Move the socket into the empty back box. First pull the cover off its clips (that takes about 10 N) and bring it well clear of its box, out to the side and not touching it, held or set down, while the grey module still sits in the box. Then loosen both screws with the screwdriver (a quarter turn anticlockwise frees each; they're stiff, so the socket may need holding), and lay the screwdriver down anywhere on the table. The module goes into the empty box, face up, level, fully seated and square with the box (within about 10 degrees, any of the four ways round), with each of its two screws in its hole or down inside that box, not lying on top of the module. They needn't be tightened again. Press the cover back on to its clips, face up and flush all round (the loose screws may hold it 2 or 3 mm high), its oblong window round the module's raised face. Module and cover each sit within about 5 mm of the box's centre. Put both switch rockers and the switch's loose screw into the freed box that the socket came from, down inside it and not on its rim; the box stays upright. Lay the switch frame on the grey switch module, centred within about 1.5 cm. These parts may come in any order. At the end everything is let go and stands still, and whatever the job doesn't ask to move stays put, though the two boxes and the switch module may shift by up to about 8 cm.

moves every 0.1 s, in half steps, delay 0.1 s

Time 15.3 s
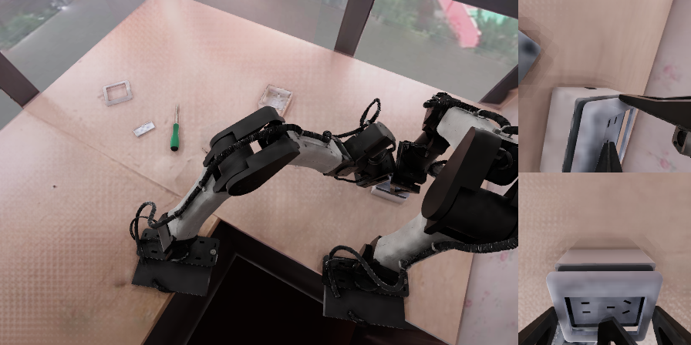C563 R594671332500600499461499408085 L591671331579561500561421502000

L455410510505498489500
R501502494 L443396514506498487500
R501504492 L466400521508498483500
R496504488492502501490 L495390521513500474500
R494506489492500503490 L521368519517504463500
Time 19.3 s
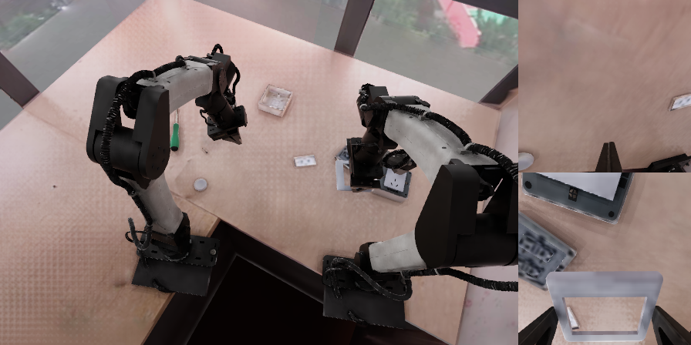C563 R563664330502600499493499400085 L486667358531595492595470512000

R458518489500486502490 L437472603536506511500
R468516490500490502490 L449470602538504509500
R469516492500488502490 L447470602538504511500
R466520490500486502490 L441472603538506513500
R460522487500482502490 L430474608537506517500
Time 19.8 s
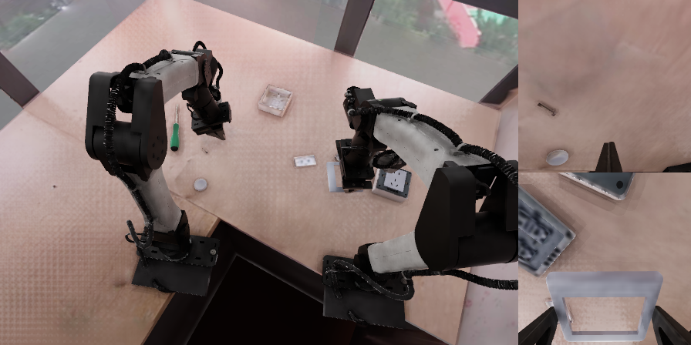C563 R556665330502600500501500400085 L475668362525596492596476511000

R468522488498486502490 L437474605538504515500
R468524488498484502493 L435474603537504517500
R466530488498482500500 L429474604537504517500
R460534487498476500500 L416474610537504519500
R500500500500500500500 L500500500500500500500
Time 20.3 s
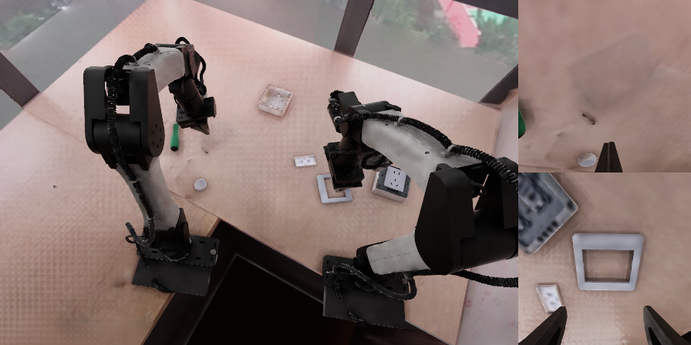C563 R550667330501600502513502401070 L461669368517598493598483511000

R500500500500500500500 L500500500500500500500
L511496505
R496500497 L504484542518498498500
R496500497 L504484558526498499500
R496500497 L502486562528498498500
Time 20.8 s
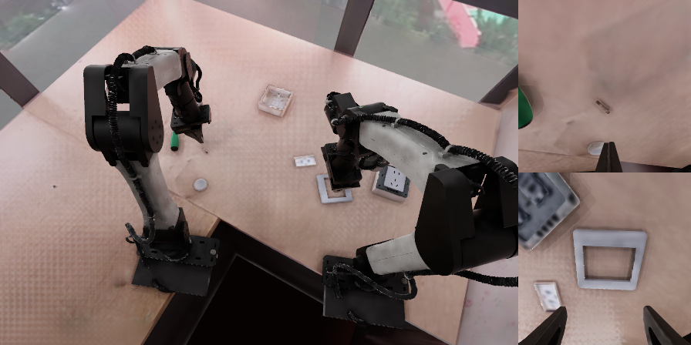C563 R550667330501600503512502401070 L460671360516597481598486512000

R496500497 L502486562528498498500
R496500497 L502486562528498498500
R496500497 L492474574533498502530
R496500499 L479462584537498505530
L458460596540498509519
L442466598540498513500
L431472604541500517500
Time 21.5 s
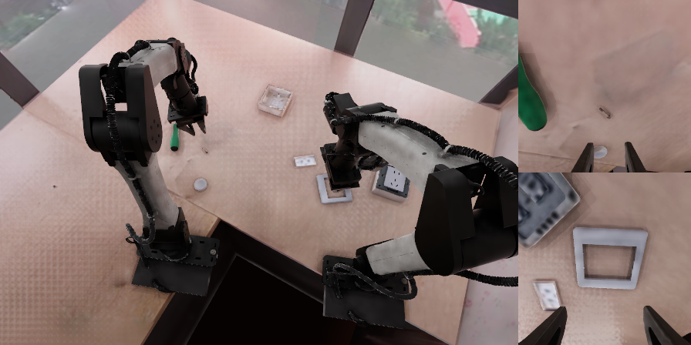C563 R550667330501600503512502401070 L457667368516598491598485514028

L441482591537502517500
L438490593535504520500
L438494595535506522500
L435492600535504522500
L436490595535504522500
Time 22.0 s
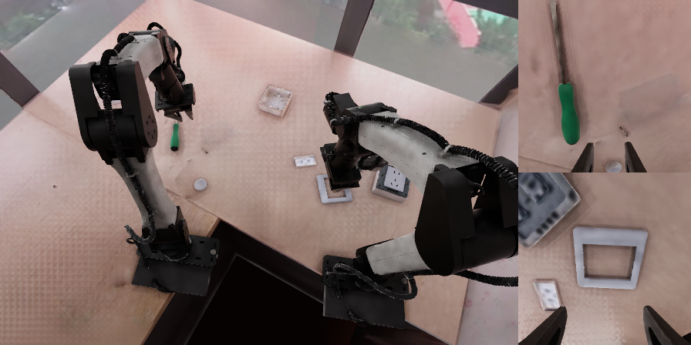C563 R550667330501600503513502401070 L447665378510599503599490514028

L449488584533504520500
L456492577529504518500
L461496572526504515500
L463498570524504515500
L465496567524504513500
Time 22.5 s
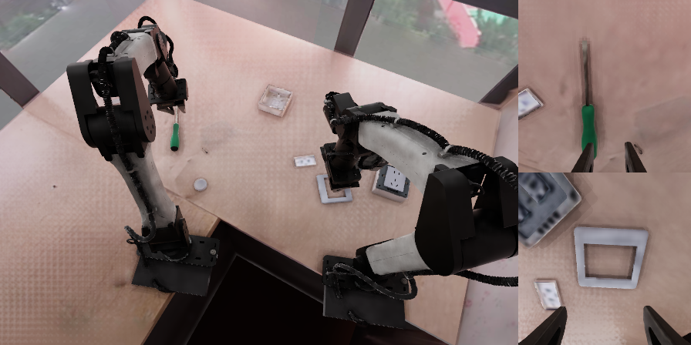C563 R550667330501600503513503401070 L441666384506600508599493513028

L466494565524504513500
L468492565524502513500
L468492565524502513500
L470492561522502513500
L473492558522502513500
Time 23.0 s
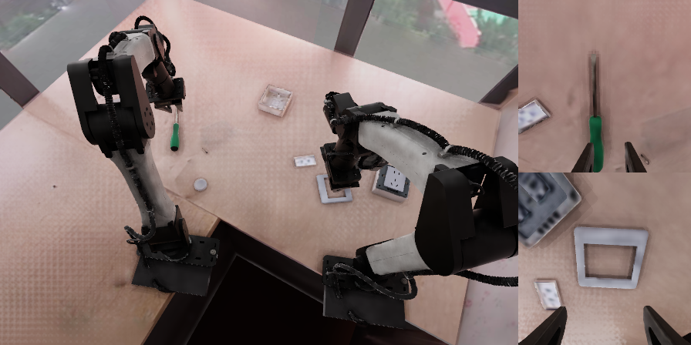C563 R550667330501600503513503401070 L439668387505599510599494512028

L475492554522502513500
L479490551522502511500
L478490549520502512500
L480490547520502512500
L480490545520502512500
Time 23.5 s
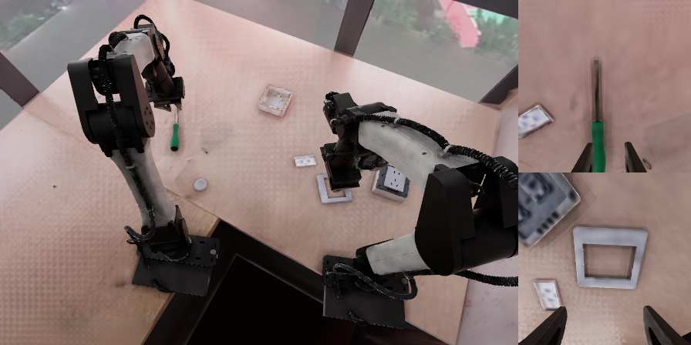C563 R550667330501600502513502401070 L438668388505599511599494512028

L480490545520502512500
L483490543517502510500
L486492534513500506500
L491492525511500505500
L496496515506500501500
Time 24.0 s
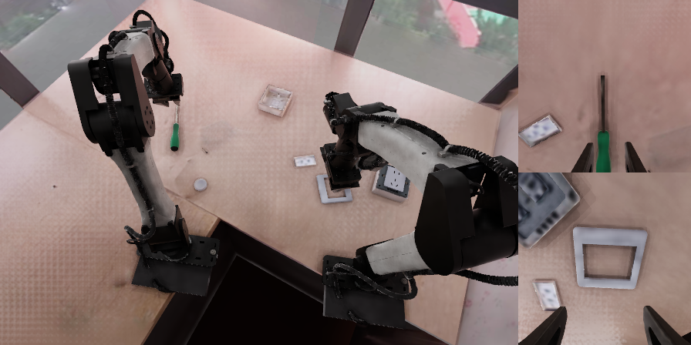C563 R550667330501600502513502401070 L436667393500598518599498511028

L499498504
hold
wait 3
L504508485497500504500
L505516475493498507500
L504520467491498509500
